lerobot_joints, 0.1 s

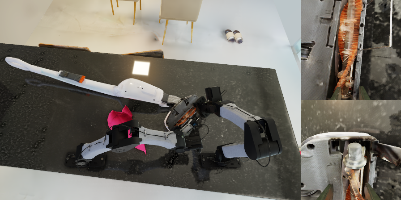R joints 14 78 36 -18 -11 63, 289 -246 58, 43 30 -85, -60 -61 -51, 42. L joints -85 138 104 -42 -46 -31, 163 -140 40, 73 -11 -67, -53 -71 -47, 24. Camera -198 28 989, 50 -1 -87, 0 -100 1
{"right_j1.pos": 13.6, "right_j2.pos": 78.2, "right_j3.pos": 35.5, "right_j4.pos": -17.8, "right_j5.pos": -11.1, "right_j6.pos": 62.6, "right_grip.pos": 45, "left_j1.pos": -85.1, "left_j2.pos": 137.6, "left_j3.pos": 104.4, "left_j4.pos": -42.5, "left_j5.pos": -46.4, "left_j6.pos": -31.4, "left_grip.pos": 26}

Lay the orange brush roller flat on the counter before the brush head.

{"right_j1.pos": 15.1, "right_j2.pos": 80.3, "right_j3.pos": 33.6, "right_j4.pos": -15.1, "right_j5.pos": -9.9, "right_j6.pos": 63.8, "right_grip.pos": 46, "left_j1.pos": -84.3, "left_j2.pos": 139.9, "left_j3.pos": 103.2, "left_j4.pos": -42.4, "left_j5.pos": -43.2, "left_j6.pos": -32.6, "left_grip.pos": 24}
